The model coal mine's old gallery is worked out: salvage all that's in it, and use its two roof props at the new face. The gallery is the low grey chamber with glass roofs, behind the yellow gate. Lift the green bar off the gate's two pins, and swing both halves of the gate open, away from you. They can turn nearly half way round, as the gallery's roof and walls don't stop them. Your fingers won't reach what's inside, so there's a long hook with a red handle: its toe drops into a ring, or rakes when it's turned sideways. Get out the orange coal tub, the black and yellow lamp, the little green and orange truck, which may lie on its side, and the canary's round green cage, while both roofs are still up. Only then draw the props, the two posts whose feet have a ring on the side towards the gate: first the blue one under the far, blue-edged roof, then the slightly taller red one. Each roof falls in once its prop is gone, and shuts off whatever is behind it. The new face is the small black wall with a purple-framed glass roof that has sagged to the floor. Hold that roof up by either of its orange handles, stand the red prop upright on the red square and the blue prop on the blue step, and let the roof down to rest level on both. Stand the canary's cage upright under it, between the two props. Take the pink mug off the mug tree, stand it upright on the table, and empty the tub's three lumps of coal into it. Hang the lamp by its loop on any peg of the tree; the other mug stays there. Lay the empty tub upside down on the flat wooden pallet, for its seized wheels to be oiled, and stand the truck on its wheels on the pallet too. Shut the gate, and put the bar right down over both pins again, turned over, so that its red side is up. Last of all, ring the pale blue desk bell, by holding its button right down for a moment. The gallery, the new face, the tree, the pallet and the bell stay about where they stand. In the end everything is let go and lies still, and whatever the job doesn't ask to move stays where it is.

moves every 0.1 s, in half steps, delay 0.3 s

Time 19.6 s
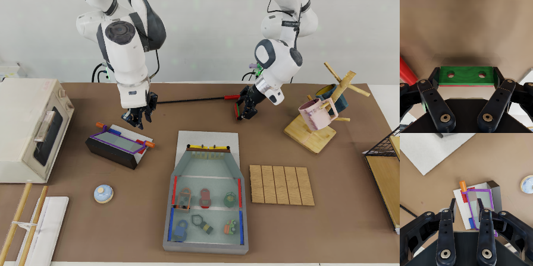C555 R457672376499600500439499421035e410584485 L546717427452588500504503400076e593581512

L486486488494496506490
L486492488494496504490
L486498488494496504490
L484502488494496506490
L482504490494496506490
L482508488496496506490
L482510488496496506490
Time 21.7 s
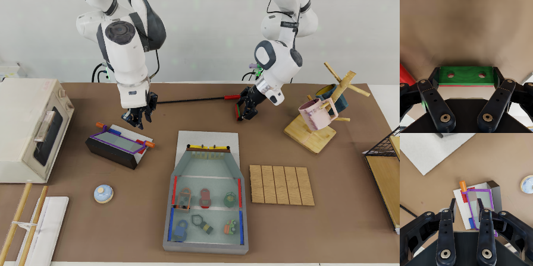C555 R457672376499600500439499421035e410584484 L546719427452588499505501400076e593581511

R592538483500494500500 L502478490498498504510
R588538479 L504464488496498504500
R588542473498496500500 L510444484494506500500
R588542467 L514426482492514496500
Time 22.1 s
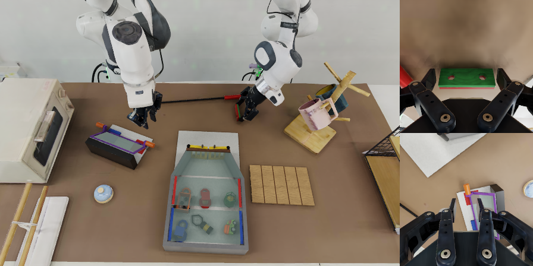C555 R464673377500600501442500419035e412585483 L547720428452588499505502400088e593581511

R578538467496498502500 L514420482492516494500
R584538469 L506424474490520490500
R588540469496498502500 L498434470490526486500
R582538471496498502500 L492446470490526486500
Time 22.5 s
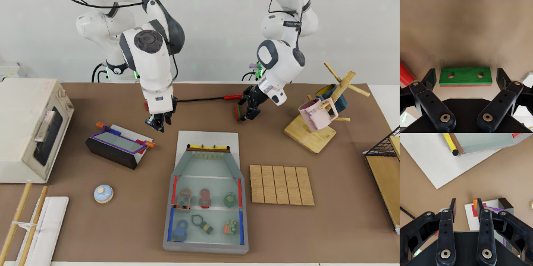C555 R477678376501600502444502417035e416588477 L549715427453588501499500400088e593581513

R586540469496496502500 L488452468492528486500
R590542469496496502500 L486456466492530484500
R582538469496498504500 L484460468492526484500
R586540471496498504500 L482460466492528484500
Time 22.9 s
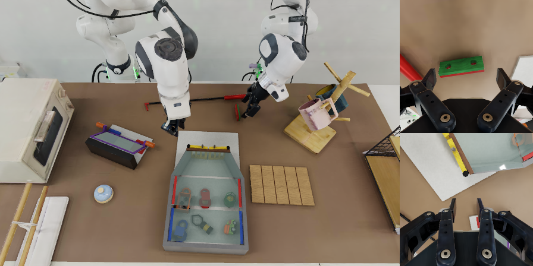C555 R488682375501600502447502415035e421592471 L550710424460592503484496401088e593581517

R590542473496498504500 L482460466492530484500
R580538475 L482464468494528486500
R556530478 L480462462494532484500
R532520480 L480462460492538480500
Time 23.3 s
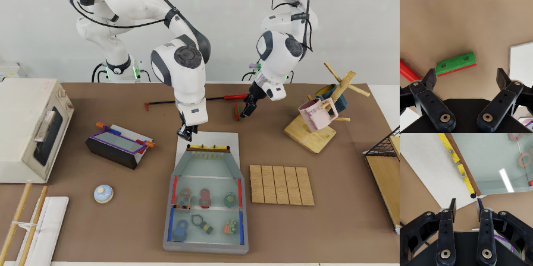C555 R500687373501600501449502414035e426597465 L550706421469595504468494406088e592581517

R514512484 L478460454492544480500
R504508488 L476460452492548480500
R504514490 L478460452492550482500
R502522492 L480462450492552484500
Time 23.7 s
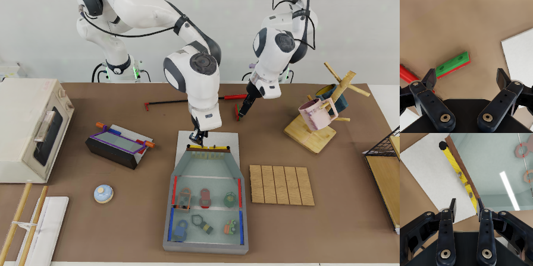C555 R507690371501600501450502413035e430602461 L550702418481598504450494413088e591581516

R504532492 L482464450494552486500
R504540492 L484464452494554488500
R504546492 L486466452494554490500
R506548490 L486466452496554492500
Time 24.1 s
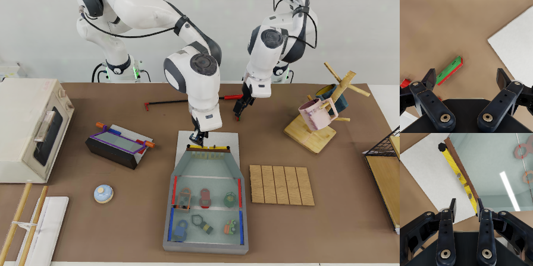C555 R507690371501600502450502413035e430602461 L549698412492600502429496429088e591581512

R506540490 L490468452496556494500
R506530490494500502500 L492468452498556494500
R500520482494508502500 L494470450498556496500
R496516474494514502500 L496470450500556498500
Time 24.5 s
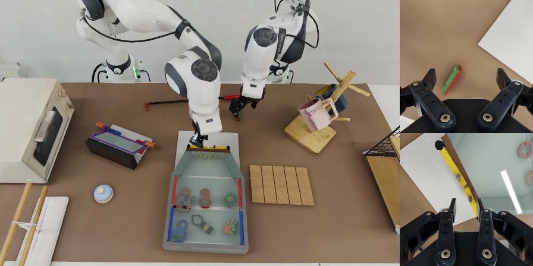C555 R507694371500600503450503414035e430603460 L549695407498600500412499452088e592581508

R490514460494524502500 L498472450502556500500
R486514446494530502500 L500472450502556502500
R484514442494540502500 L500472450502556502500
R482516442496548502500 L500472450502556502500
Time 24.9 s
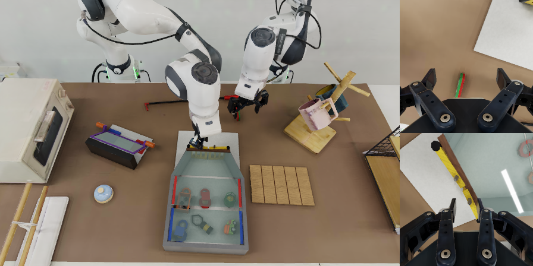C555 R506695370500600503446502416035e431604459 L549693402501600499402501479088e593581504

R480516450498552502500 L500470450500556502500
R476516456498554502500 L498470450500556502500
R472514462500556502500 L498470452500556500500
R470514468500556500500 L498470452500556500500
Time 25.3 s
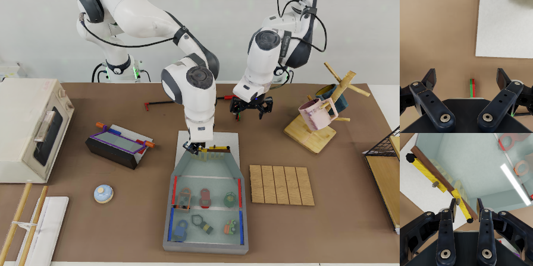C555 R503695363500600501430501429035e431606457 L551691397500600500400500508088e595581500

R468512476500556500500 L498470452502556500500
R468512480500556500500 L498470450502556502500
R466512488500558500500 L498470450502556502500
R462510494500558500500 L498470450500556502500
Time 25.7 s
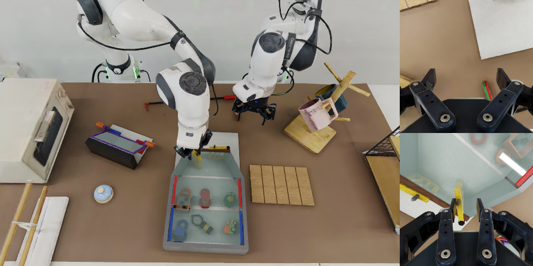C555 R497696358499600500413500450035e430607456 L553690392501600500407501536088e596582496

R460510504500558500500 L498470450500556502500
R456508512500556500500 L498468452500556502500
R466506516500540500500 L496470460500540502500
R470504520498536498500 L496472462500536502500
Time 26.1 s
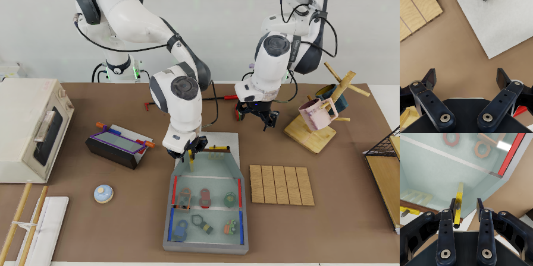C555 R491696356499600501402499480035e429607456 L555688386501600500423500564088e598583491

R474506522496534498500 L496472464500534500500
R476506522496534498500 L496472466500532500500
R480506522498526500500 L494474470500524502500
R482506522498524500500 L494474470498524502500
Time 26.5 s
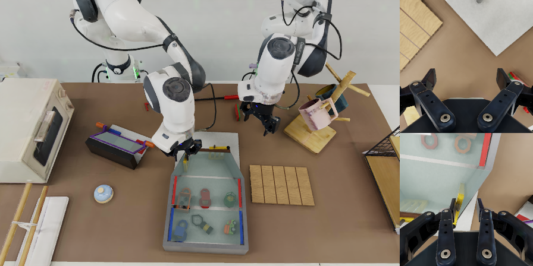C555 R487696357499600501400499497035e428605457 L556687382501600501437500578088e599583488

R486508522498522498500 L496474470498526502500
R486508522496524498500 L498472470498528502500
R486508522496524498500 L498472468500528502500
R488506520496518500500 L496474472500520500500
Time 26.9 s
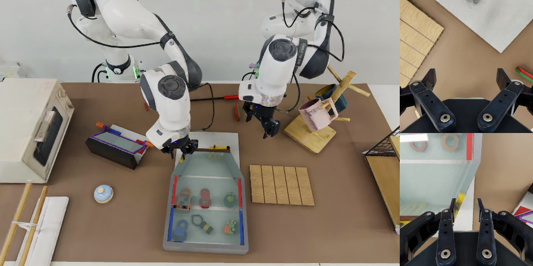C555 R485696359499600502400499508035e427602459 L556686380500600500447500585088e599584486

R492506516498512500500 L494476476500512500500
R496506512498508498500 L492478482
R498508510498506498500 L492478484
R498508508498506498500 L492478486
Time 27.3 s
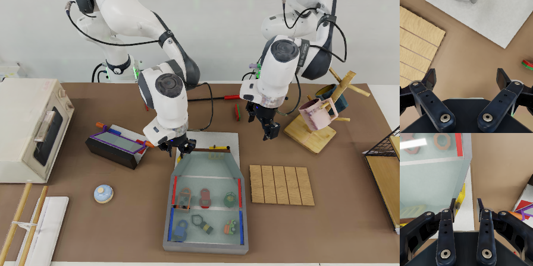C555 R484696360499600502401499514035e426601460 L557685378501600501455500589088e599584485

R498508508496506498500 L492478486
R498506508496506498500 L492476486
R498506508496504500500 L492476486
R498506508 L492480488
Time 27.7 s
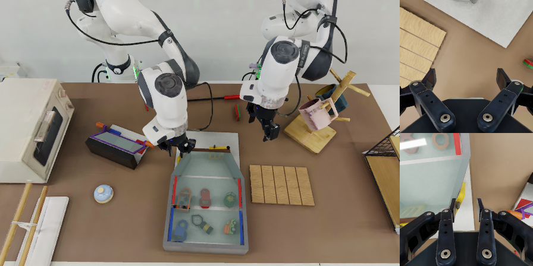C555 R484696360499600502401499515035e426601460 L557686378501600501456500590088e600584484

R498506508 L492484492
R498506508 L492488492
R496506508 L492488492
R498504506 L492488492
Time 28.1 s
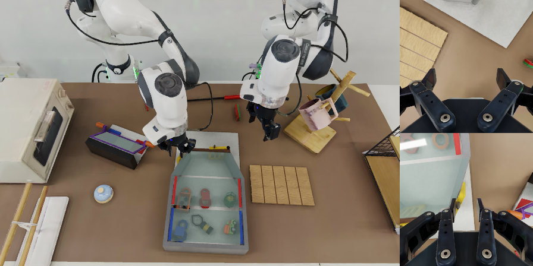C555 R484696360499600502401499515035e426601461 L556684377501600501456500590088e600584484

R498502506 L492486492
R498502504 L492486492
L494488494
L494490496
